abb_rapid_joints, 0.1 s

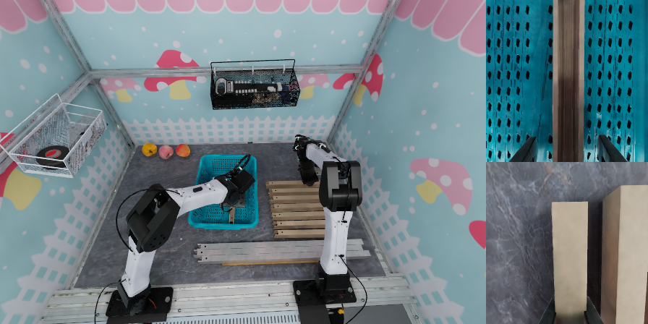R joints -1 128 101 -64 19 91, 427 -366 36, -1 -33 -94, -100 2 1, 19. L joints -48 120 86 -38 -18 -42, 349 -1 34, 42 0 -91, -5 -100 -2, 49. Camera -90 -22 795, 65 -3 -76, -4 -100 1
T_ROB_R: MoveAbsJ [-0.9,127.7,101.3,-63.5,18.9,90.5], vmax, fine, tool0;
T_ROB_R: g_MoveTo 19.4;
T_ROB_L: MoveAbsJ [-48.2,119.8,86.4,-38.4,-18.5,-42.0], vmax, fine, tool0;
T_ROB_L: g_MoveTo 49.3;

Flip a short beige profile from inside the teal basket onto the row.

T_ROB_R: MoveAbsJ [-1.0,128.1,100.5,-62.4,17.5,89.9], vmax, fine, tool0;
T_ROB_R: g_MoveTo 0.0;
T_ROB_L: MoveAbsJ [-47.7,120.6,86.4,-37.7,-17.1,-40.9], vmax, fine, tool0;
T_ROB_L: g_MoveTo 49.6;
